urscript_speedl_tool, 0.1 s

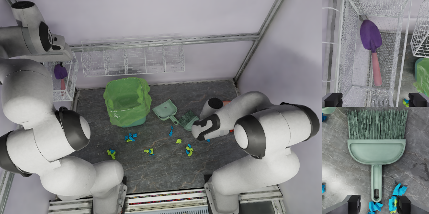R 254 1061 450, 0 100 1, 73 -1 69, 42. L -500 684 594, -13 99 -8, 97 14 18, 75. Camera 1146, 0 88 48, 100 0 0

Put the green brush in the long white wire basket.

speedl(in_tool([0.001, 0.002, 0.123, 0.00, 0.00, 0.00]), a=5) # right
rq_move(111) # right
speedl(in_tool([0.000, 0.000, 0.000, 0.00, 0.00, 0.00]), a=5) # left
rq_move(0) # left
